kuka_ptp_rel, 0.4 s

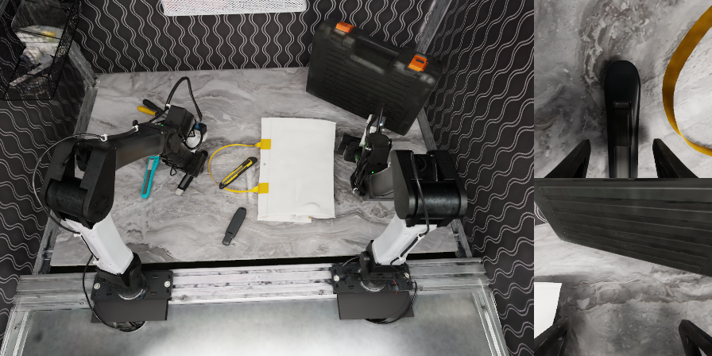R joints -2 96 23 48 5 12, 393 -329 65, 90 -10 -43, -18 -97 -16, 95. L joints -20 104 61 -32 2 7, 341 176 24, 22 -12 -97, -45 -89 1, 58. Camera -163 -41 885, 47 -1 -88, -3 -100 -1

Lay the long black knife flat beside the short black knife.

R: GRIP(95.0)
L: PTP_REL {A1 0.00, A2 -0.02, A3 -0.14, A4 0.06, A5 0.00, A6 0.00}
L: GRIP(58.2)
